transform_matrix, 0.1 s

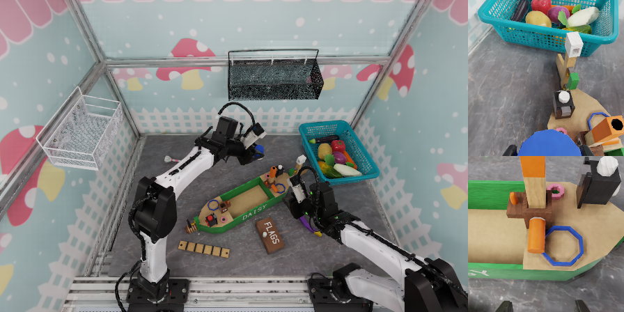R 295 -162 120, 68 41 -61, 52 -86 0, 40. L 428 -44 235, 31 -79 -52, -93 -36 0, 39. Camera -118 47 886, 63 0 -78, 0 -100 0
right matrix: 0.523 0.518 0.677 0.295 0.315 -0.855 0.411 -0.162 0.792 -0.002 -0.611 0.120; gripper: 0.040
left matrix: 0.189 -0.931 0.311 0.428 -0.488 -0.364 -0.793 -0.044 0.852 -0.001 -0.524 0.235; gripper: 0.039

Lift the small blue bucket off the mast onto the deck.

right matrix: 0.450 0.494 0.744 0.298 0.257 -0.870 0.422 -0.156 0.855 0.001 -0.518 0.133; gripper: 0.039
left matrix: 0.167 -0.945 0.282 0.435 -0.490 -0.328 -0.808 -0.021 0.856 -0.003 -0.517 0.230; gripper: 0.000
